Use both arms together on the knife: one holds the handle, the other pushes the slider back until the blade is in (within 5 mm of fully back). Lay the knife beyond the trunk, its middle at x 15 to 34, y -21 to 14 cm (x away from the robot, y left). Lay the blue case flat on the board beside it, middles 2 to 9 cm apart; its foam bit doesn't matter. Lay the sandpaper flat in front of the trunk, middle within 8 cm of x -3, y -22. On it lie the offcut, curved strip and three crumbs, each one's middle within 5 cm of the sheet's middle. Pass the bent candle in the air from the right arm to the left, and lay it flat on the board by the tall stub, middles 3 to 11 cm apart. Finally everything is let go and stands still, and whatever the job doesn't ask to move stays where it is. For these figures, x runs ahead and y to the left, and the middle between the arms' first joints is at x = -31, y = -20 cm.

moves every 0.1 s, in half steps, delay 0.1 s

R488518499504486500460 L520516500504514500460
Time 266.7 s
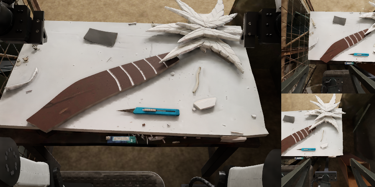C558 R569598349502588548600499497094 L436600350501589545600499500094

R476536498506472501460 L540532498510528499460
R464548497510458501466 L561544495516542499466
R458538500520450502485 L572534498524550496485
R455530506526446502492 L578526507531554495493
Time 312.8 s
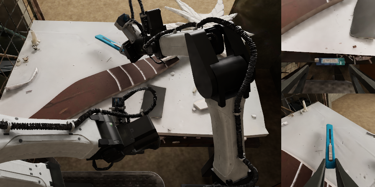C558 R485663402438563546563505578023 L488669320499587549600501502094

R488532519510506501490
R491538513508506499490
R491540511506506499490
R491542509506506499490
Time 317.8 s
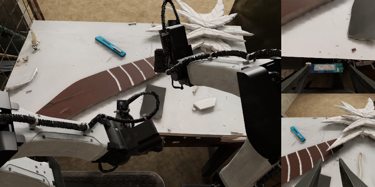C558 R524651383496567574600502504041 L491674322501585553600498501094

R584484455494542495500 L484528480490500505500
R594484454494548497500 L481526482490500505500
R584486457494542495500 L481526482490500505500
R591488452494546495500 L481526482490500505500
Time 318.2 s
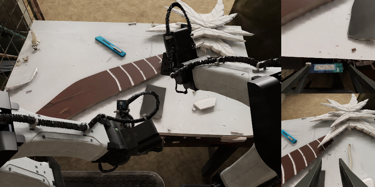C558 R533651378509569572599502486041 L491674322501585553600498501094

R595494448494548495500 L482526480490500505500
R587496451494540495500 L484526480490500505500
R578512457494536495500 L481526482490500505500
R563524463496530496500 L481526482490500505500
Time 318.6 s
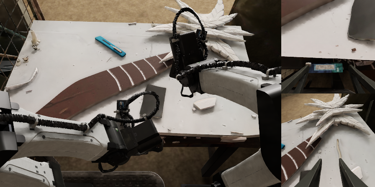C558 R542652373521570568595502469041 L491674322501585553600498501094

R557532467497528494500 L481526482490500505500
R552526475499524494500 L484528480490500505500
R543510488502520496500 L484526480490500505500
R535510495502516496500 L481526482490500505500
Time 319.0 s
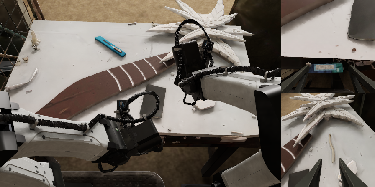C558 R547658368527572564592501460041 L491674322501585553600498501094

R528512498503512494500 L481526482490500505500
R524516498501510494500 L481526482490500505500
R524516496501510494500 L484526480490500505500
R522512498503508494500 L484526480490500505500
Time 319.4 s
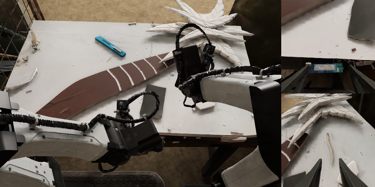C558 R548661368529572563590501457041 L491674322501585553600498501094

R522510498503508494500 L481526482490500505500
R522510498503508494500 L481526482490500505500
R522504500503508494500 L481526482490500505500
R522498500503508494500 L484526480490500505500
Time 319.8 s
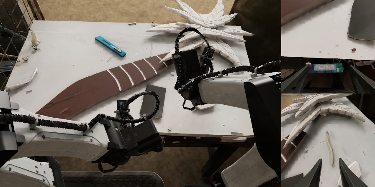C558 R548664368529572563590501457041 L491674322501585553600498501094

R522494500501508494500 L484526480490500505500
R522494498501508494500 L481526482490500505500
R522494496501508494500 L481526482490500505500
R520496496501506494500 L481526482490500505500
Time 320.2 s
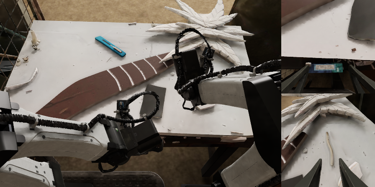C558 R549664368530571564590501456041 L491674322501585553600498501094

R514496495498504496500 L484526480490500505500
R508498497 L484526480490500505500
R504498496 L481526482490500505500
R502498496 L481526482490500505500
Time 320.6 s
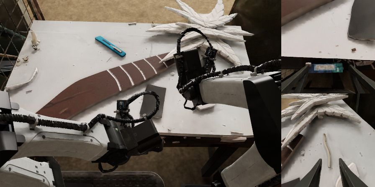C558 R551663368533570563589500454041 L491674322501585553600498501094

R500500496 L481526482490500505500
L484526480490500505500
L484526480490500505500
L481526482490500505500
L481526482490500505500
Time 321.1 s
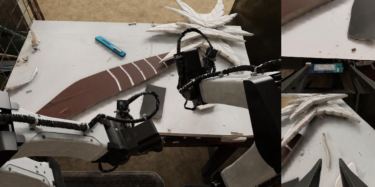C558 R551664368533571562589499454041 L491674322501585553600498501094

R498496502 L481526482490500505500
R498496502 L484526480490500505500
R498494502 L484526480490500505500
R498494504 L481526482490500505500
R498494504 L487518487492500503500
R498494504 L493512493496500502500
R498496504 L496504498498500502500
R498496504 L500498502500500500500
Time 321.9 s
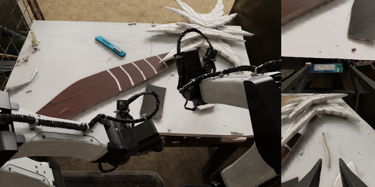C558 R551664367533571562589499454041 L491674322501585553600498501094

R498498502 L500492502
L500488500
L500484498
L498478496498500500500
L495478493496500502500
L491480489494498501500
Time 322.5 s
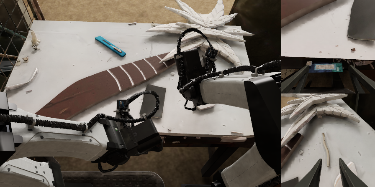C558 R551664367533571562589499454041 L491673322501585553600498501094

L489486489492498503500
L487490487492498503500
L489492485492500503500
L493490487492500501500
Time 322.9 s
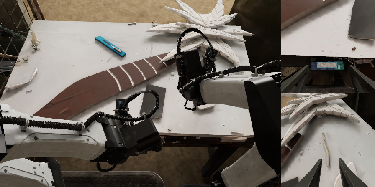C558 R551664367533571562589499454041 L490672321499585552600500501094

L497492490494498499500
L499492492
L501492494
L501490494
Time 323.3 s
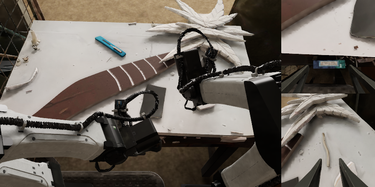C558 R551664367533571562589499454041 L489672321498586551600501501094

L501490494
L502492496
L500496498
hold
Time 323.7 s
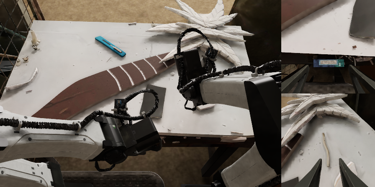C558 R551664367533571562589499454041 L489671320499587550600500501094

hold
hold
hold
hold
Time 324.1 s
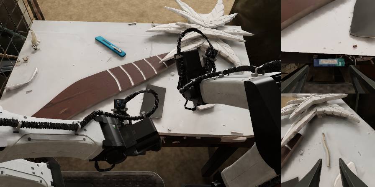C558 R551664367533571562589499454041 L489671320499587549600501502094

L502504500
L502510500
L502516500
L502520500
L498526498
L496530498
L494532495
L492532495
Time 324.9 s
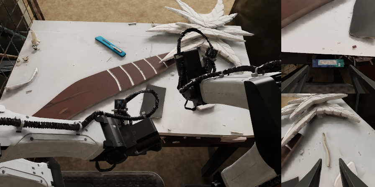C558 R551664367533571562589499454041 L490672320499587550600500502094

L494530495
L494528495
L494526495
L492526495
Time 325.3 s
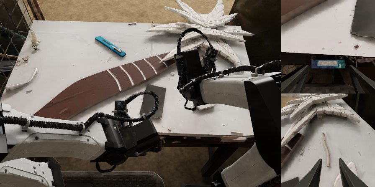C558 R551664367533571562589499454041 L490673320499587550600499502094

L492524495
L492522495
L492522495
L492522495
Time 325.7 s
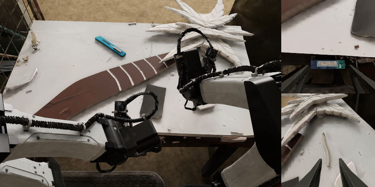C558 R551664367533571562589499454041 L490674320500587550600499502094

L492516495
L498508498
hold
hold
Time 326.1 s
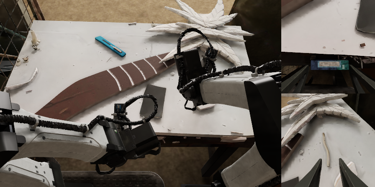C558 R551664367533571562589499454041 L489676320499587549600501502094

hold
L496500500
hold
R493510507502502500493 L496500500500500502460
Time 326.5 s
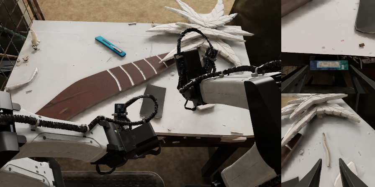C558 R551664367533571562589499454041 L489676320499587549600500502094

R487522515502502500493 L496500500500500502460
R489532513 L496500500500500502460
R493546507 L498500500500500502460
R498546498 L498500500500500502460
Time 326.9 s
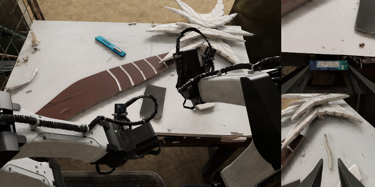C558 R550665369532570563589500454035 L489677320499587549600500502085

R503544492
R505542486 L499476494
R506546480492504497500 L499452486
R508548477490504495500 L499422490
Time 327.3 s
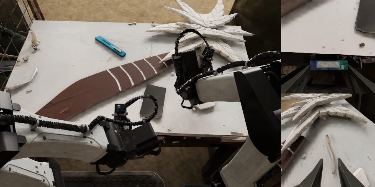C558 R549666372532569565589503454035 L489676319498587549600501501085

R508548475490504495500 L502400502502500496490
R508544475490504495500 L499396510
R508544475490504495500 L483420533500506502490
R508544473490504495500 L471442556497514506490
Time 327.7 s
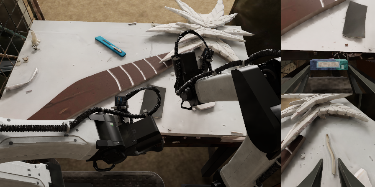C558 R549667372532569565589502454035 L491663319502587550600498500085

R508544473490504495500 L468456569497520506490
R509544471490504495500 L479464574498530502490
R508542473490504495500 L495468580500538498490
R508540473490504495500 L504470589503540494490
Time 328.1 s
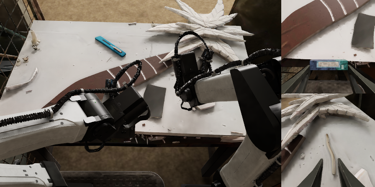C558 R549668372532569565589503454035 L482660329497588547600504499085

R508540475490504495500 L515468598507542489490
R508540473490504495500 L519468606509544489490
R508532477492504495500 L519468608511544487490
R507516487 L518466612511544487490
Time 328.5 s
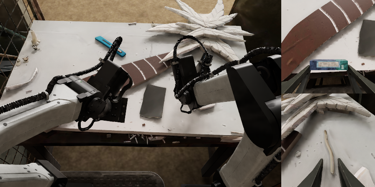C558 R549671369533570563589501454035 L477661341501590543599505487085

R505506494 L518464614513544487490
R504506496 L516464618515542487490
R503506494 L514464616515542487490
R503506494 L510464615515540487490
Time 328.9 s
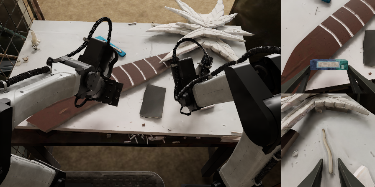C558 R550672369534570563588500452035 L474661355508591541596503474085

R503506494 L508464617515540487490
R501506494 L506464617517538487490
R501506494 L502466615517538489490
R500506496 L500466612515538489490
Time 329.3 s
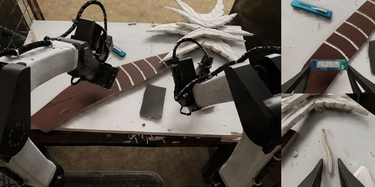C558 R550672369534569563588500452035 L471660370515591539592501462085

R500506496 L498468612515538489490
R500506496 L497470606511538489490
R500506496 L494476596509538491490
R500506496 L494490590507536491490
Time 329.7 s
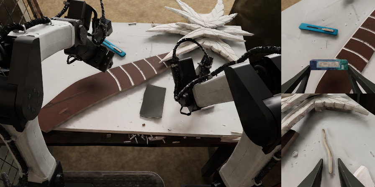C558 R550672369534569563588500452035 L468659387522589540586502450085

R500504496 L493502584505534492490
R500504496 L494510574503532492490
R500504496 L500502548503526492490
R500504496 L506508525505520490490
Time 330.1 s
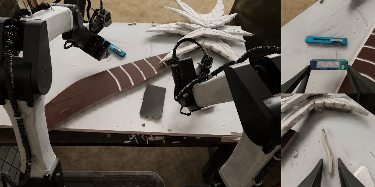C558 R550672369534569563588500452035 L465662400526589537580502440085

R500504496 L509514513505514490490
R500504496 L509522515505512490490
R500504496 L507526515505508490490
R500504496 L507526517507508491490
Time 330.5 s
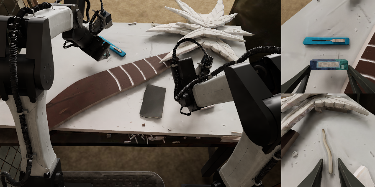C558 R550672369534569563588500452035 L466665400528590535577501436085

R500504496 L507520517507506491490
R500504498 L506512519509506489490
R500504498 L506512519509506489490
L507514517509506491490
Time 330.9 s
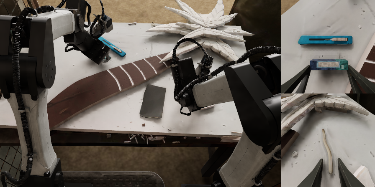C558 R550672369534569563588500452035 L466669400528590534577501436085

L505514516509506491490
L505514514507506491490
L505508516507506491490
L505504516507506491490
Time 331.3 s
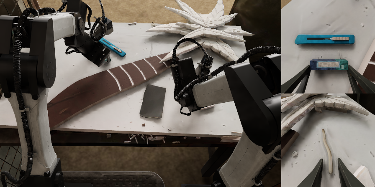C558 R550672369534569563588500452035 L466671400528590534577501436085

L505500516507506491490
L505500514507504491490
L505500514507504491490
L503500514507504491490
L503500510507504493490
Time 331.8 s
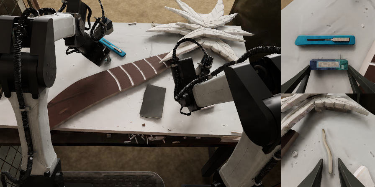C558 R550672369534569563588500452035 L466671401529589535576500435085

L503500508505504494490
L504500504
L504500502
hold
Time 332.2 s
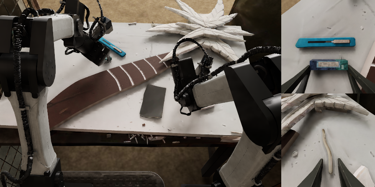C558 R550672369534569563588500452035 L466671402533587536575500434085

hold
hold
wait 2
R500502498498498500465 L498500500500500500514
R500502498498498500465 L500500500500500500510
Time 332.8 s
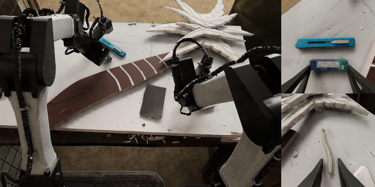C558 R550672369534569563588500452025 L466671402533587536575499434085

R500502496498498500487 L500500500500500500509
R502502496496498500493
R502502496496498500493
R500502496496498500493
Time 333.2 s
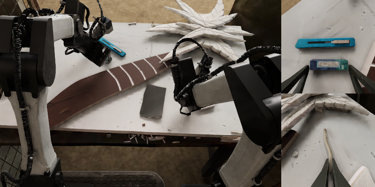C558 R550672369534569564588501452008 L466671402533587536575499434094

R500502496
R500502496
R502502496 L500472500
R500502496 L500446500
R500478496 L502412482502510496500
R500452496 L507380468509522493500
R498422496498496500493 L508384455513530491500
R494396501502492502493 L512392451517534487500
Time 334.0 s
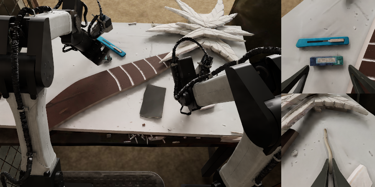C558 R550671367535571561588498453008 L466666400536587534571498430094

R489380515508490503493 L515420447515534487500
R471378530516476505493 L518450429509540485500
R461386535518464506493 L519462419507546485500
R453406532518454506493 L521456416510550481500
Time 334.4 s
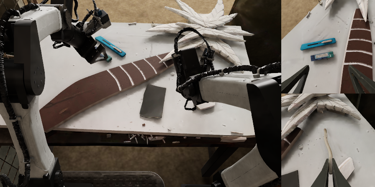C558 R549663364531575558591494459008 L467657394547582533559499419094

R447416535519448508493 L523446416514554479500
R442422539523446508493 L526442414514554477500
R440426539525444508493 L526444410512556475500
R442430539527444510493 L529448404508556475500
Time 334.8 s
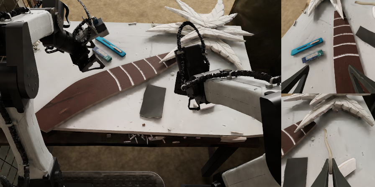C558 R543660364515579560598494483008 L468655385561575525538500407094

R444430541529444513493 L527448400504554472500
R444424545533444513493 L527448400502552472500
R439420549535444513493 L527448404500552472500
R437418549537444515493 L522454428500536480500
